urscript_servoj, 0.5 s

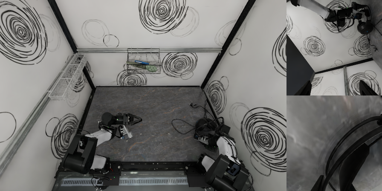R joints -36 57 24 -45 -4 -102, 144 -394 33, 22 -6 -97, 89 -40 23, 29. L joints -14 79 24 75 78 95, 218 81 260, -4 -100 7, 41 -8 -91, 73. Camera -131 59 899, 65 0 -76, -1 -100 0
servoj([-0.6370, 0.9919, 0.4199, -0.7821, -0.0762, -1.7773]) # right
rq_move(174) # right
servoj([-0.2376, 1.3851, 0.4241, 1.3020, 1.3548, 1.6545]) # left
rq_move(52) # left

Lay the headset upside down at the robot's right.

servoj([-0.6427, 1.0105, 0.4130, -0.7895, -0.0858, -1.7825]) # right
rq_move(255) # right
servoj([-0.2376, 1.3851, 0.4241, 1.3055, 1.3548, 1.6545]) # left
rq_move(51) # left
